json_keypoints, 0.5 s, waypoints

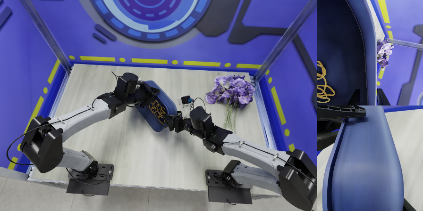R 233 -41 158, 58 69 -43, 53 -72 -44, 68. L 324 27 197, 52 -70 -50, 34 -37 87, 23. Camera -130 -8 873, 50 3 -87, 5 -100 0
{"right": {"points": [163.2, -124.0, 209.2, 209.3, -9.1, 177.2, 256.4, -72.6, 138.4]}, "left": {"points": [261.7, 111.1, 256.4, 330.9, 19.4, 215.6, 316.4, 35.1, 178.3]}}

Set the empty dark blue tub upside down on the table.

{"right": {"points": [163.8, -123.7, 212.5, 215.2, -15.1, 178.2, 253.0, -65.2, 147.4]}, "left": {"points": [260.3, 112.9, 256.6, 330.0, 21.2, 216.0, 314.7, 37.6, 177.3]}}
